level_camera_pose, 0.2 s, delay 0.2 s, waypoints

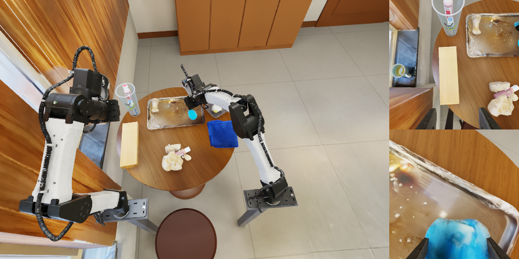R -40 859 716, -30 82 48, 82 -3 57, 54. L -306 570 431, -5 84 54, 100 0 9, 43. Camera 900, -2 85 53, 100 3 0
R490715429470582548582497557054 L424642358495584554600500509043

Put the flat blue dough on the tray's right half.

R489715430467580550583499556050 L424642358495584555600500509044
